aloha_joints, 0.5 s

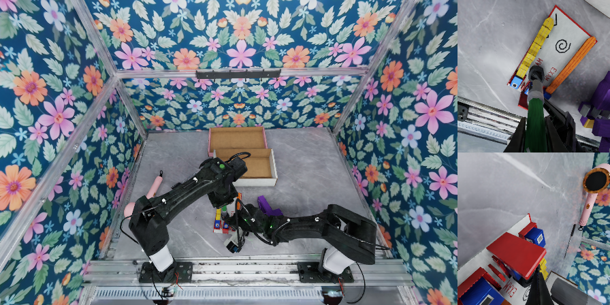R joints 62 94 37 22 -3 -93, 181 67 53, 30 73 -61, 22 56 79, 0. L joints -46 98 88 -79 0 -72, 219 84 150, 0 -1 -100, 45 -90 1, 20. Camera -107 50 910, 61 1 -79, 0 -100 -2
[-0.801, 1.706, 1.542, -1.379, 0.001, -1.258, 0.20, 1.085, 1.645, 0.643, 0.376, -0.053, -1.625, 0.00]

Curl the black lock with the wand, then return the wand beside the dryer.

[-0.651, 1.547, 1.382, -1.375, 0.002, -1.083, 0.00, 1.085, 1.645, 0.643, 0.378, -0.053, -1.627, 0.00]
